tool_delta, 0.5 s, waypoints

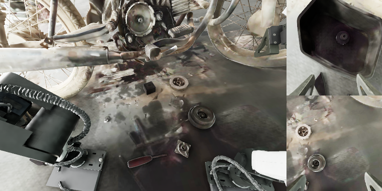R 370 228 313, 4 88 47, 99 1 -11, 94. L -484 418 200, -27 89 36, 77 -3 64, 70. Camera 550, -4 79 61, 100 5 0

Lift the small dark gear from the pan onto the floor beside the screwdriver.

L533539552513488478500
